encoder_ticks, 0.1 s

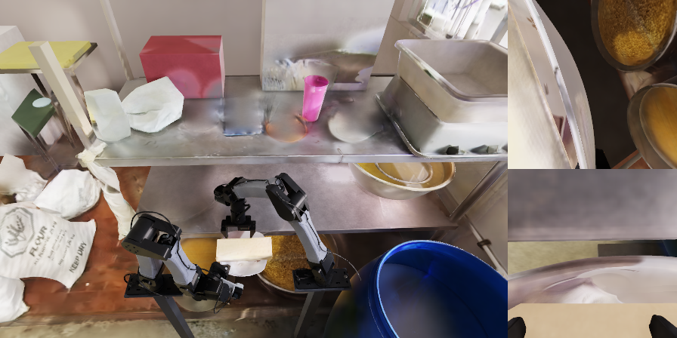R joints 53 122 90 -69 -15 53, 177 1 38, -33 1 -95, -3 -100 0, 92. L joints -107 99 19 14 -53 32, 65 47 0, 69 -48 -54, -41 36 -84, 5. Camera -429 -40 1036, 71 -2 -70, -3 -100 0
2647,3442,3077,1267,1882,2649,92,826,3176,2263,2212,1447,2416,5

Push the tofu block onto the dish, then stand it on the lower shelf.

2641,3438,3100,1246,1890,2642,92,826,3176,2262,2211,1420,2415,0
